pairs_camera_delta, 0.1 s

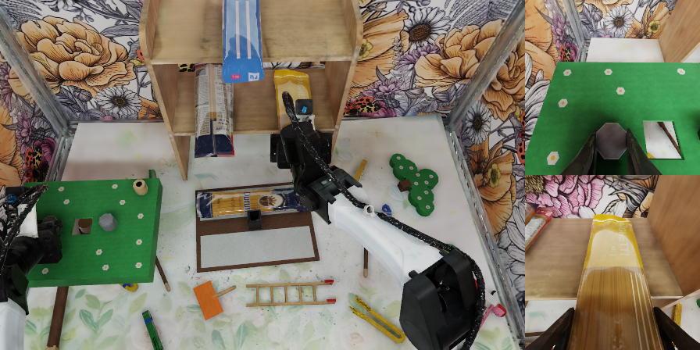R 80 -88 880, -2 -53 85, 100 -3 1, 81. L -424 101 786, -4 -35 94, 100 -3 3, 28. Camera 926, 1 -53 -85

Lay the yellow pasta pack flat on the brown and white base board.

R: position x=+7 y=+27 z=-43 rotation rx=+1.6 ry=-0.1 rz=+2.4 grip=-12 | L: position x=+0 y=+0 z=+0 rotation rx=+0.0 ry=+0.1 rz=+0.0 grip=-28
